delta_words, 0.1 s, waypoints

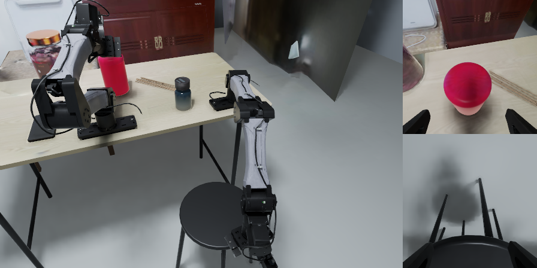R 149 804 433, 0 100 1, -90 1 -43, 91. L -358 353 951, -10 49 86, 99 0 11, 92. Camera 565, 0 62 79, 100 0 0

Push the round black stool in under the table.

R left 1 down 49 ccw 1 tipleft 2 open 1 L up 1 tipaway 0
